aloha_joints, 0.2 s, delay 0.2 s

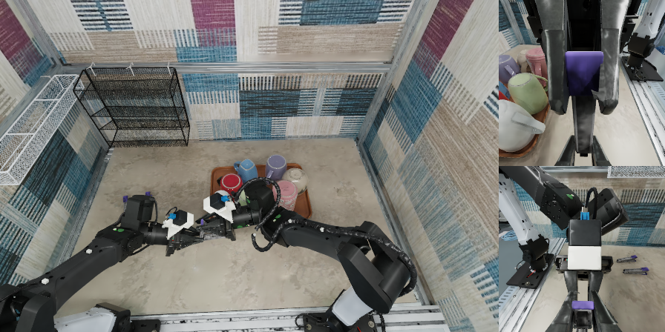R joints 42 89 49 25 -52 -12, 218 72 224, -9 98 -16, 100 9 -1, 17. L joints -17 70 35 -13 59 44, 216 86 155, 7 -92 -38, -100 -8 2, 16. Camera -123 -58 883, 64 -1 -77, -3 -100 -2
[-0.301, 1.217, 0.607, -0.233, 1.032, 0.760, 0.17, 0.736, 1.552, 0.857, 0.431, -0.904, -0.209, 0.19]

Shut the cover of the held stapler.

[-0.291, 1.218, 0.607, -0.237, 1.028, 0.758, 0.00, 0.621, 1.485, 0.790, 0.194, -0.983, -0.430, 0.15]
